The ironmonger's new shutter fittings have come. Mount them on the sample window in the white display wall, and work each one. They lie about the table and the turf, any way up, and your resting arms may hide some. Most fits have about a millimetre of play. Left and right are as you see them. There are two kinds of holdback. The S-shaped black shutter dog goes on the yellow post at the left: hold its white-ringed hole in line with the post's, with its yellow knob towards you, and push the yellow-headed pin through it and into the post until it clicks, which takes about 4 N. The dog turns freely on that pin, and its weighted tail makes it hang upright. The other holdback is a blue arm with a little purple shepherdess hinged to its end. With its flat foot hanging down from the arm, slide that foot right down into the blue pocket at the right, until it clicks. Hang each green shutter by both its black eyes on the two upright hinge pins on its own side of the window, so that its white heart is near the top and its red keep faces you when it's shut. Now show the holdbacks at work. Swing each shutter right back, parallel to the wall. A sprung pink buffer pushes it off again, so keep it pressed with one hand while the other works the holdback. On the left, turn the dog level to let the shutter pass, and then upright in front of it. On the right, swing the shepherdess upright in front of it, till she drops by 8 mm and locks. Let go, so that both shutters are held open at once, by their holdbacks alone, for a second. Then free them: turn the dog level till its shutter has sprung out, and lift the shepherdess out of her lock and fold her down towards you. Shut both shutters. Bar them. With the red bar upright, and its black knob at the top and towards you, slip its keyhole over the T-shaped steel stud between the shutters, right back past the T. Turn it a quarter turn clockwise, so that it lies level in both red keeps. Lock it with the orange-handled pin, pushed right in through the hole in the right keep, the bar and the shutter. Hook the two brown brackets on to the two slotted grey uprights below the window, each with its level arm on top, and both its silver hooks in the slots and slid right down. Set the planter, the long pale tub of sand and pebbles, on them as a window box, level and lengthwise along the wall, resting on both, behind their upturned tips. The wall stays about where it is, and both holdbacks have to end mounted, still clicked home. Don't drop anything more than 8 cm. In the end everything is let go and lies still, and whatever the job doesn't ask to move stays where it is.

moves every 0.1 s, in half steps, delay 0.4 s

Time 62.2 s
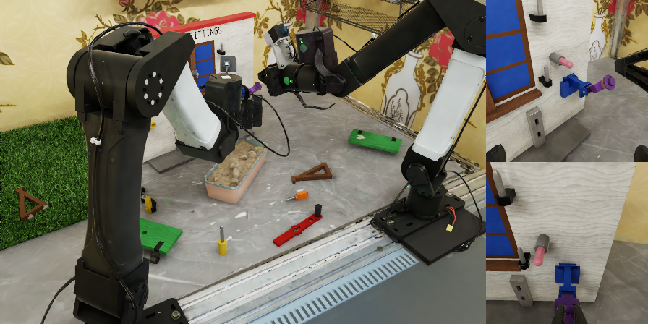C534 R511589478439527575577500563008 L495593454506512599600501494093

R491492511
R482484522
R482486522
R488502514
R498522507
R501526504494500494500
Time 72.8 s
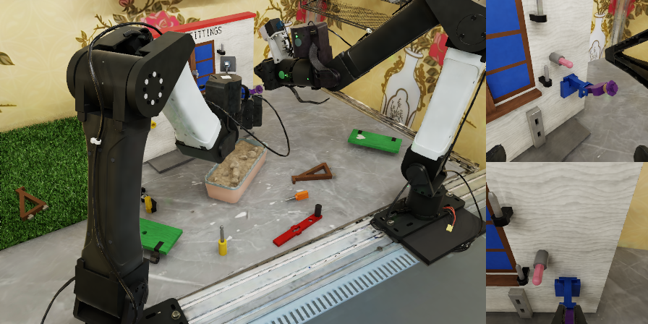C534 R509586481439525575578501563008 L495593454506512599600501494093

R500534492
R500528492
R502528490
R502528490
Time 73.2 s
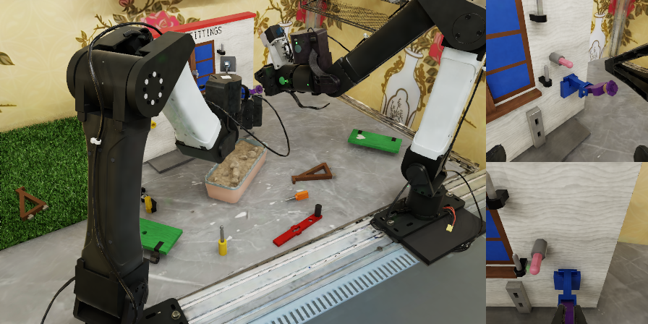C534 R509592480440527575578500563008 L495593454506512599600501494093

R504530490
R504528490
R503518492
R500506494
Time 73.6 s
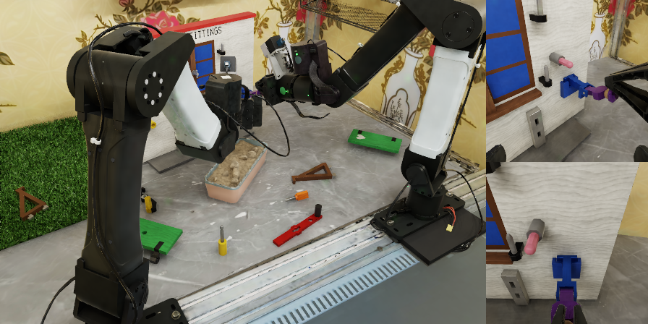C534 R510596480440527575578500563008 L495593454506512599600501494093

R503486489
R509474483
R509460483
R507446485
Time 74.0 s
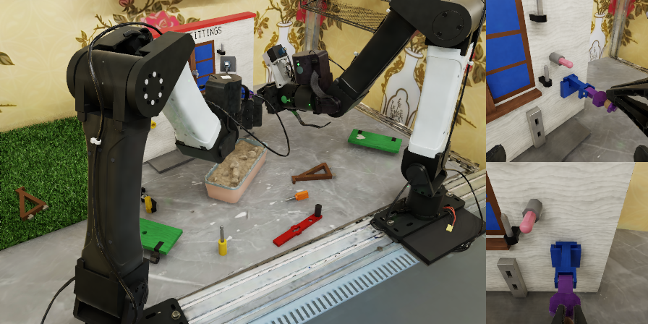C534 R511600479439526575578500563008 L495593454506512599600501494093

R502448493
R497450503
R494462506
R497474500
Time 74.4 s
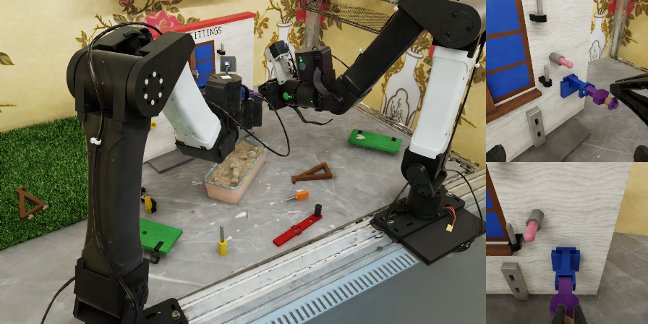C534 R512596478439525575578501563008 L495593454506512599600501494093

R499486496
R499486496
R497480497
R497478497
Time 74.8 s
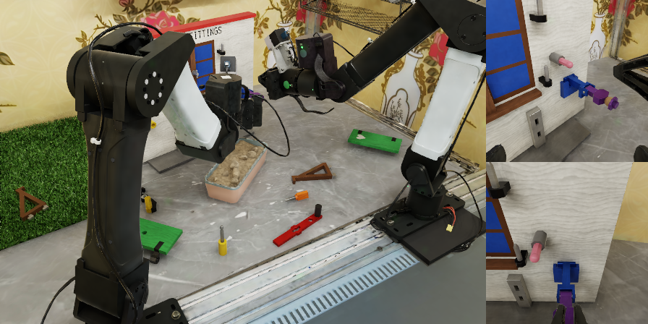C534 R511591478439525575578501563008 L495593454506512599600501494093

R497476497
R497476497
R497476497
R497476497
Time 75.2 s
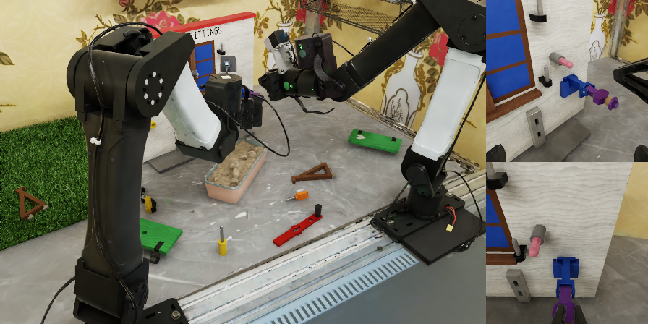C534 R512592478440528575578500563008 L495593454506512599600501494093

R497476497
R497476497
R497476500
R499482501
R499492501
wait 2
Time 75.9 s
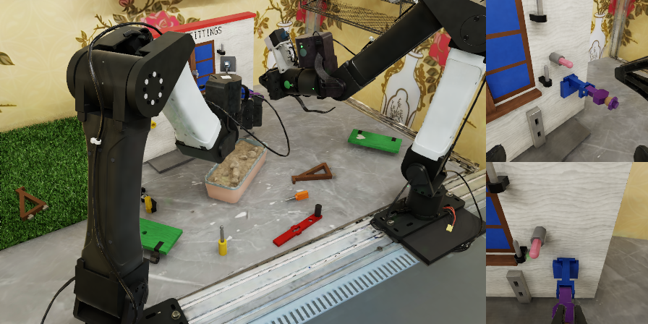C534 R512591478439527575578500563008 L495593454506512599600501494093

R494502506502492487492
R490504510505482476492
R486504514509474466500
R486512514509470461500
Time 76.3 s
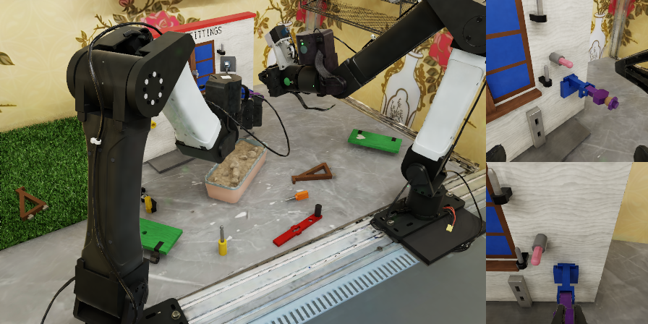C534 R512589478439526575578500563008 L495593454506512599600501494093

R484526510508466456500
R481536507507464452500
R481544507505462451500
R483546505504462449500
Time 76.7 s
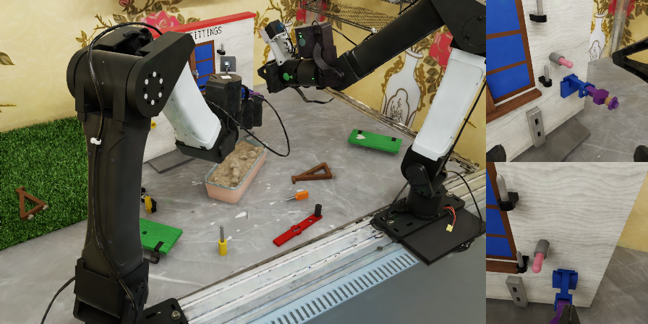C534 R510587480437528572573491567000 L495593454506512599600501494093

R483544505505462451500
R484544504505462451500
R486546505505464451500
R489548505503464451500
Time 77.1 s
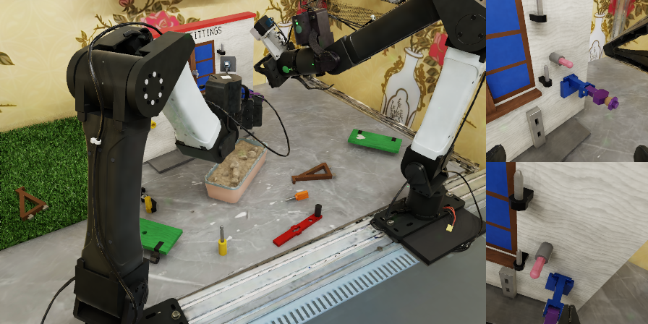C534 R508586483433536565559473576000 L495593454506512599600501494093

R490550504503464451500
R491550503503464451500
R493550501503464451500
R493550501501464449500
